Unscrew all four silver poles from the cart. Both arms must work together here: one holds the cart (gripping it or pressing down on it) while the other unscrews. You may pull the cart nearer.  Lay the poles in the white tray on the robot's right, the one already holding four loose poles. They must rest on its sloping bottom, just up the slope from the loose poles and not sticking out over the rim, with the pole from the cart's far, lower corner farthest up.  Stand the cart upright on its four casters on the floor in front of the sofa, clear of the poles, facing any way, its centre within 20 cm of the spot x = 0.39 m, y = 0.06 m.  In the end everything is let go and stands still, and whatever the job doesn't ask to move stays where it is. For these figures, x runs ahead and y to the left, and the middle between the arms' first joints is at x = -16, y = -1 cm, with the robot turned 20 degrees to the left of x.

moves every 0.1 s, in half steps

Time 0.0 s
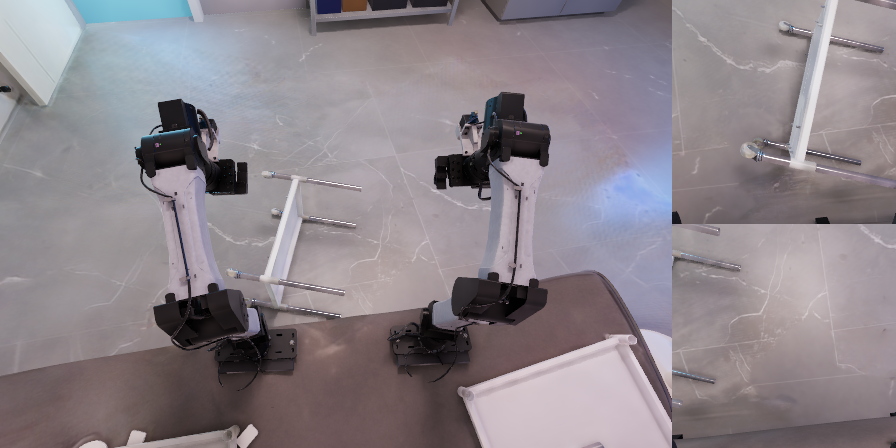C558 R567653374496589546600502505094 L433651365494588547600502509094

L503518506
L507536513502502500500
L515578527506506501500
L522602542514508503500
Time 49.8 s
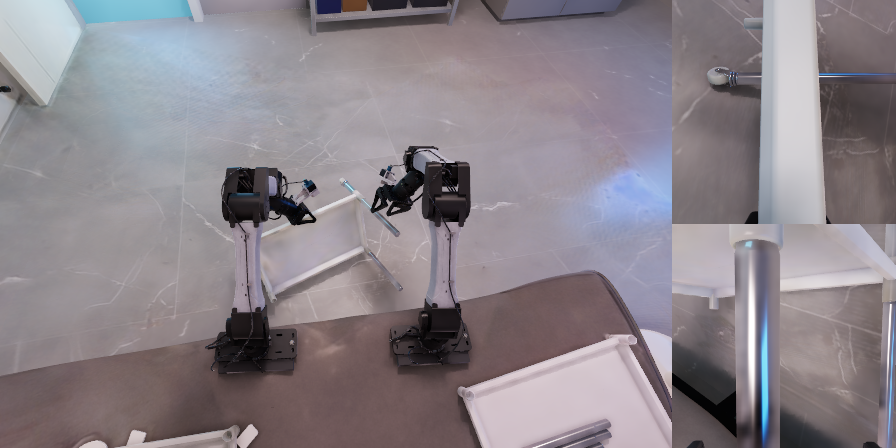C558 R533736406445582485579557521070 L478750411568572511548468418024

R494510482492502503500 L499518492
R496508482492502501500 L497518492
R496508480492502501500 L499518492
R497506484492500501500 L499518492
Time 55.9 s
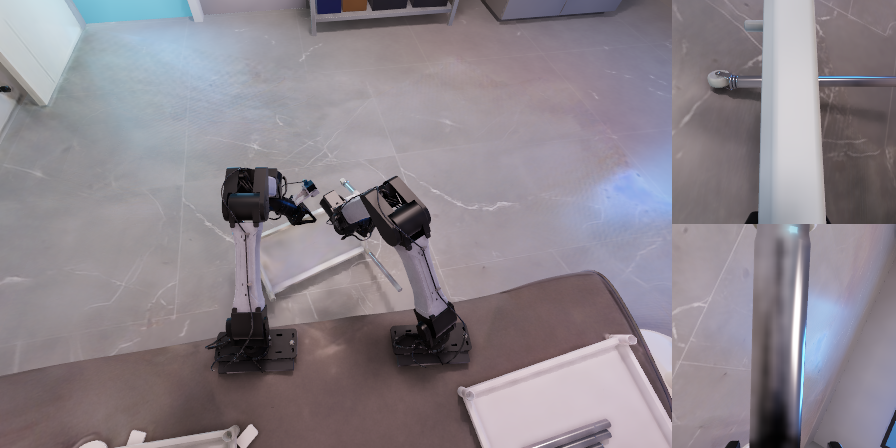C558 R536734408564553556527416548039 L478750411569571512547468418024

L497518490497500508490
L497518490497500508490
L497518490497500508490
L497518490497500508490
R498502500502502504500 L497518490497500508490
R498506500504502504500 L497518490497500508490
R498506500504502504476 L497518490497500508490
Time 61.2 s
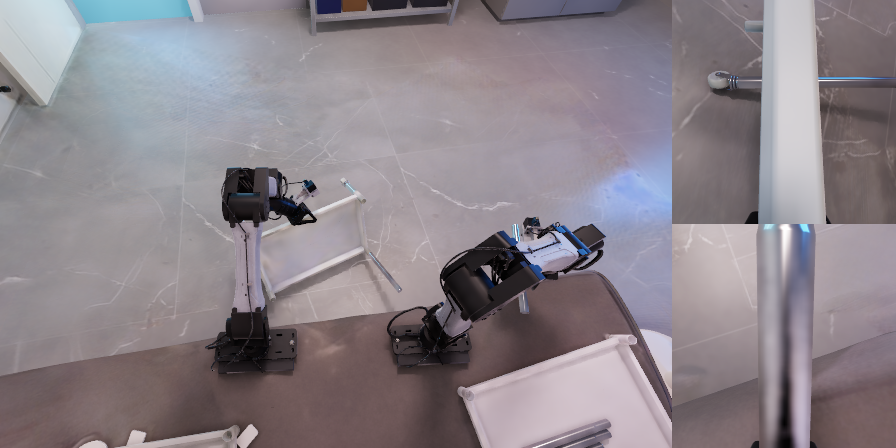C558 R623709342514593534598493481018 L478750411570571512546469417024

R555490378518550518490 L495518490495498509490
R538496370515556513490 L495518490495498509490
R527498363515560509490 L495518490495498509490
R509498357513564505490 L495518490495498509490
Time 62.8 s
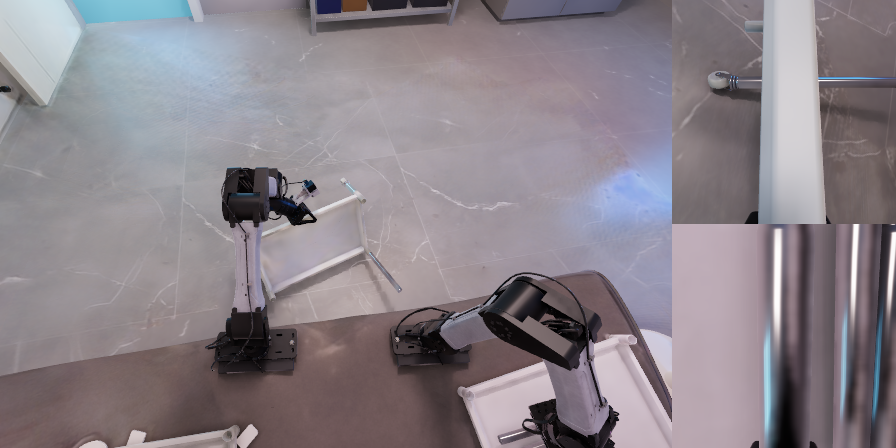C558 R623732254535593510525501403018 L478750411570571512546469417024

R516522502503494486490 L495518490495498509490
R509512509505494489490 L495518490495498509490
R505512516509496493490 L495518490495498509490
R502514518510496495490 L495518490495498509490
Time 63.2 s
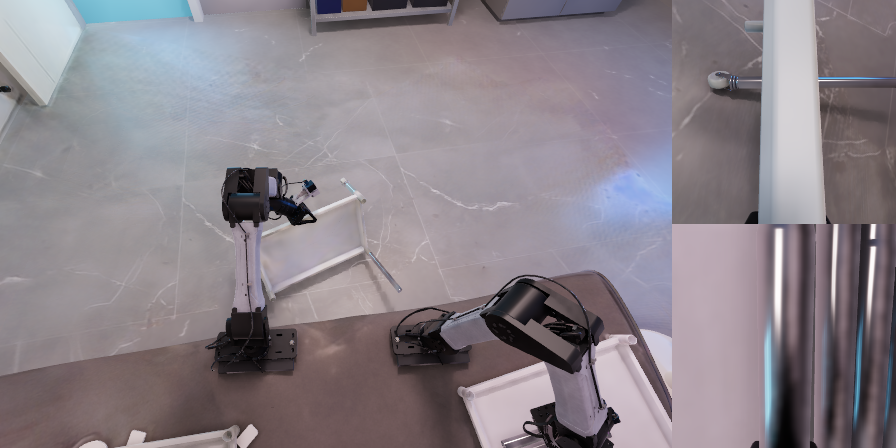C558 R625733253537592508526497404018 L478750411570571512546469417024

R500514520512496495490 L495518490495498509490
R498514518510496495490 L495518490495498509490
R499508514508498497490 L495518490495498509490
R501502508 L495518490495498509490
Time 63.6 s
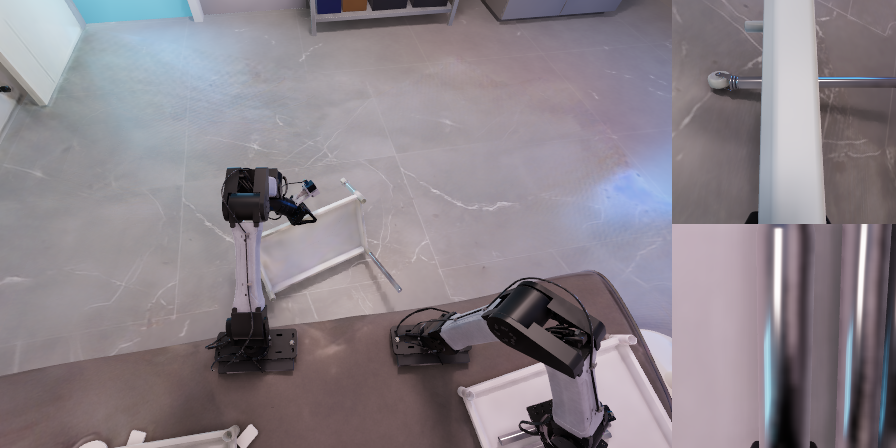C558 R625734255539591512528501404018 L478750411570571512546469417024

L495518490495498509490
L495518490495498509490
L495518490495498509490
L495518490495498509490
R500500498500500500514 L498516496498500504490
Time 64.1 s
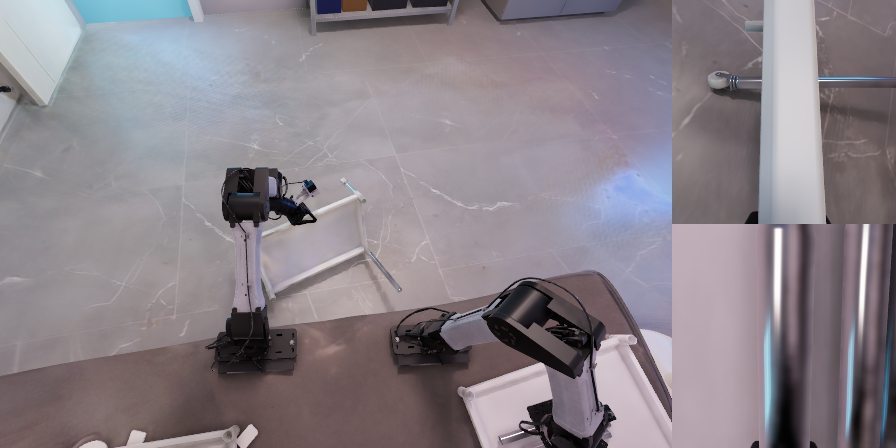C558 R625734255539591513528501404018 L478750411570571512546469417024

R500500498500500502511 L500516502504500502490
R500480500500500502509 L500516502
R500458500 L500516502
R492414523498500500512 L498516500
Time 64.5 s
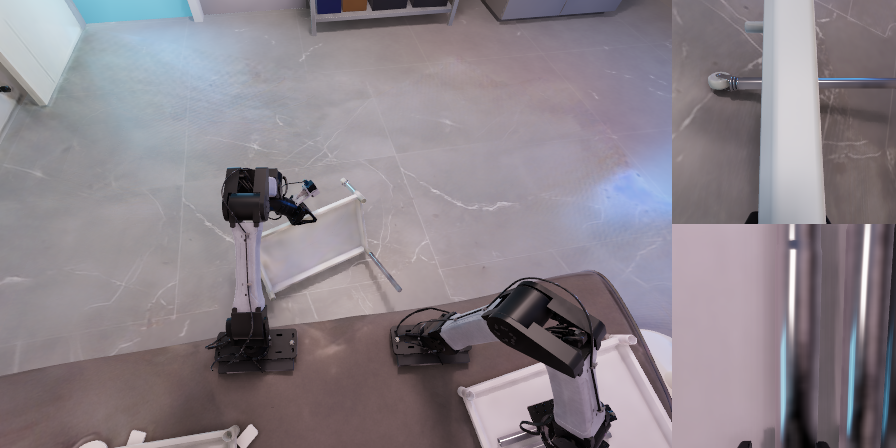C558 R625733256539591514528503404031 L478750411570570512546469417024

R484374548498500498512 L498516500
R482356588498494498523 L498516500
R483362620500490502517 L498516500
R504410650505470508514 L498516500
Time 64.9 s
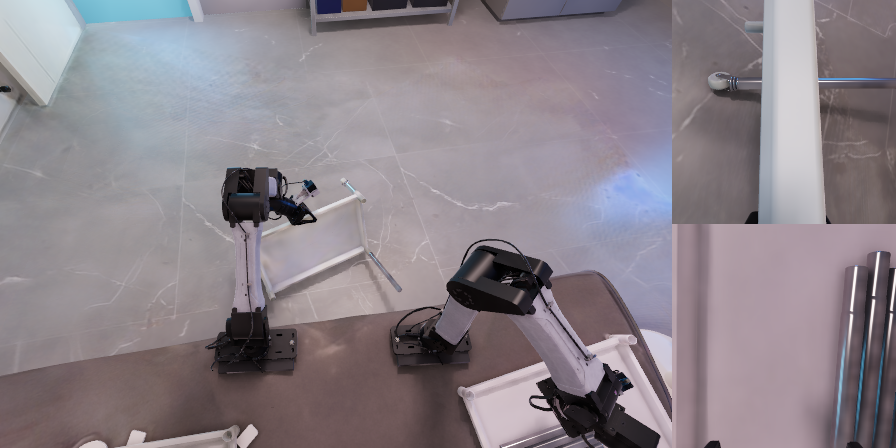C558 R625711269543589513536497407058 L478750411570570512546469417024

R519450663507454511506 L498516500
R528482668505440512505 L498516500
R529494664501434508500 L498516500
R519496663498432504500 L498516500
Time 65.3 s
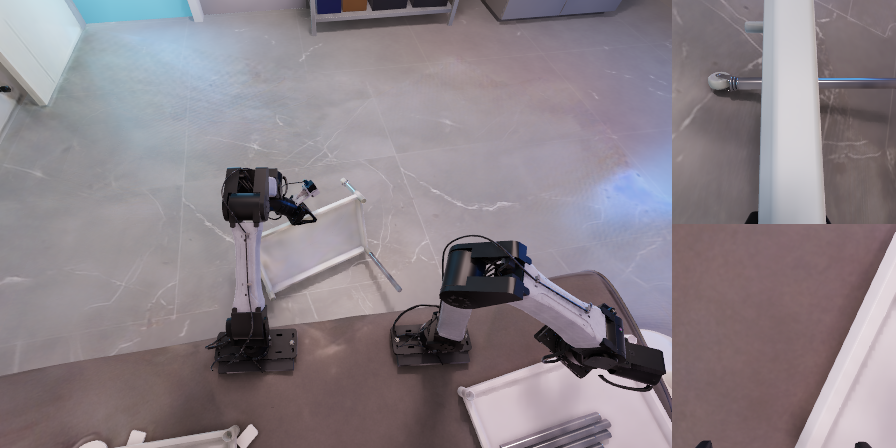C558 R630708299531590530568501427063 L478750411570570512546469417024

R513496661498432500500 L498516500
R495492661498432498505 L500516500
R485492662500430496505 L498516500
R465492658500430496500 L498516500
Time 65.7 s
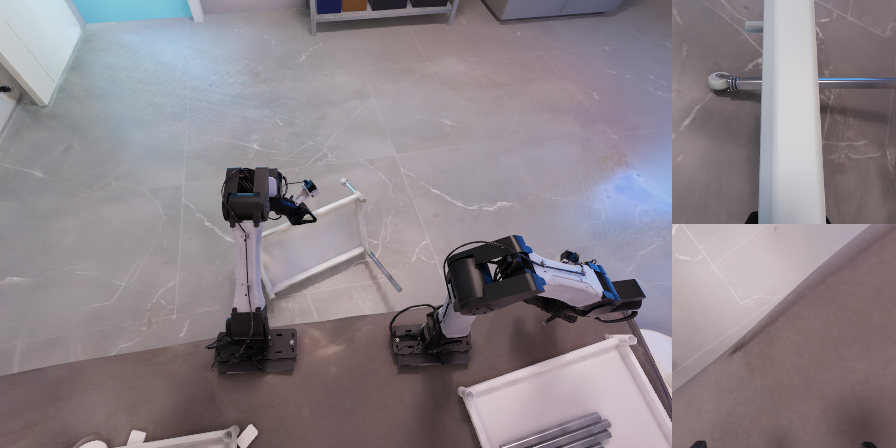C558 R627709328514591540592503461068 L478750411570570512546469417024

R450494655502430496500 L498516500
R429502647502432498500 L498516500
R419510642502436500500 L498516500
R410530633501442506505 L498516500
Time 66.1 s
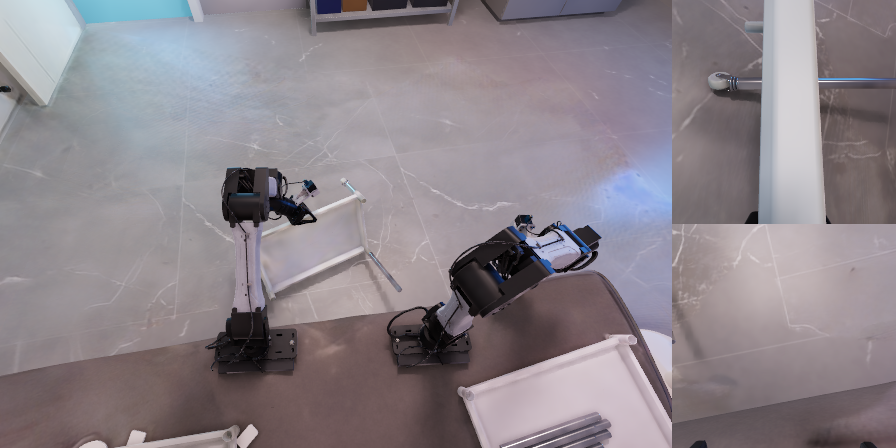C558 R612712354495591542600505501069 L478750411570570512546469417024

R405546625497448512505 L498516500
R404570611494458519500 L498516500
R405586603492466523500 L498516500
R414600592488478525500 L498516500
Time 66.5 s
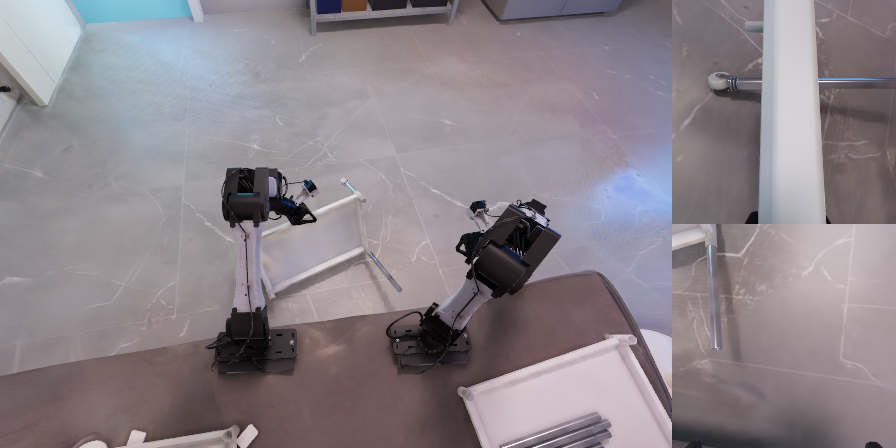C558 R593726370473591531594519528073 L478750411570570512546469417024

R420612586487484527500 L498516500
R425622577483494530500 L498516500
R429628573481498530500 L498516500
R426632565477502528500 L498516500
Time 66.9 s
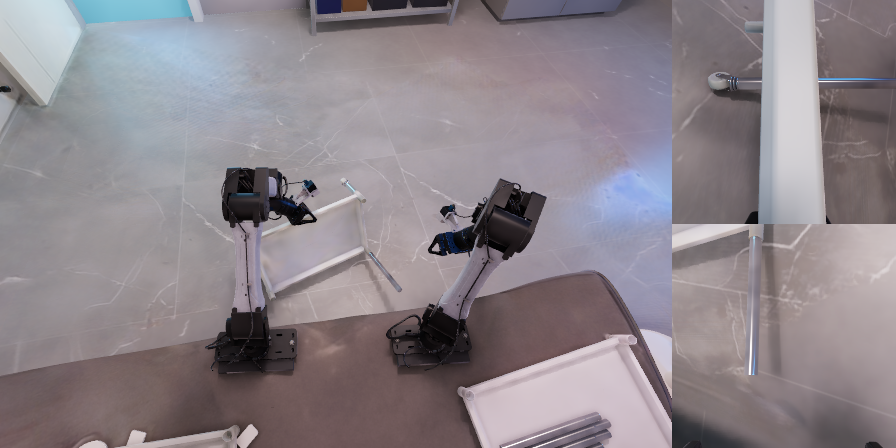C558 R578749379455588515586539532073 L478750411570570512546469417024

R421632560473502529500 L498516500
R415632552468504527500 L498516500
R410634545466504527500 L498516500
R405634533462504528500 L498516500
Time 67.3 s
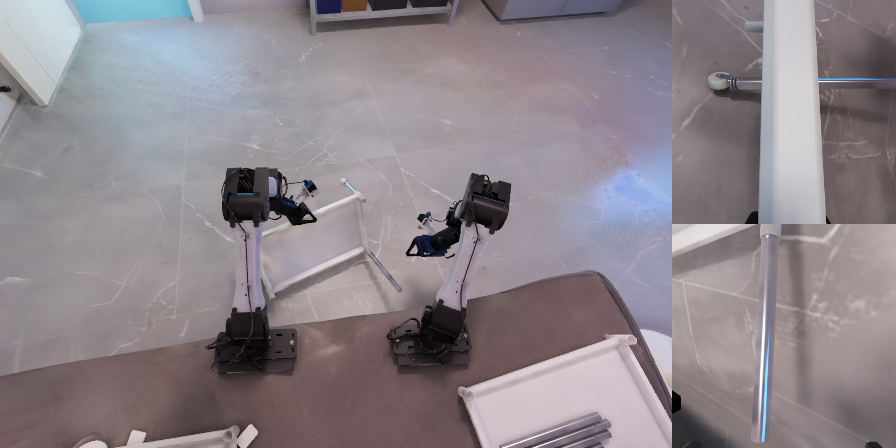C558 R564773387443582500579555526073 L478750411570570512546469417024

R402634523458502526500 L498516500
R398624508460502524500 L498516500
R397612492460504520500 L498516500
R412578478467504515500 L498516500
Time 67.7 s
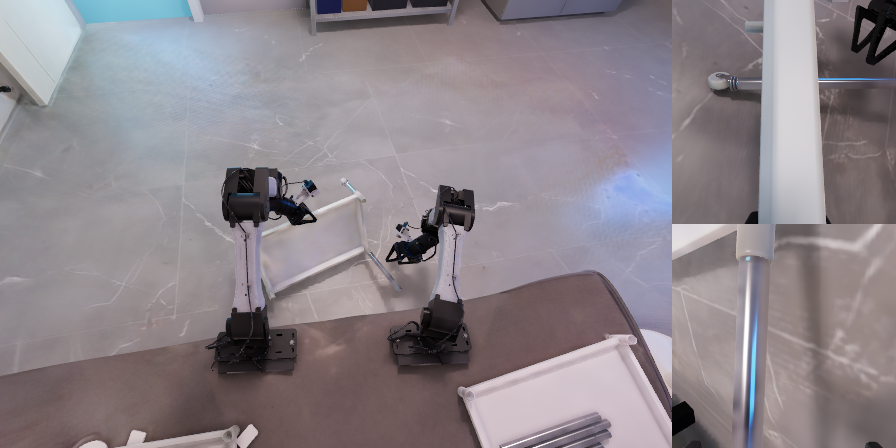C558 R549797390435575487573566519073 L478750411570570512546469417024

R431554474475506510500 L498516500
R462520479482506506500 L498516500
R483504492490506503500 L498516500
R494500501494506501500 L498516500
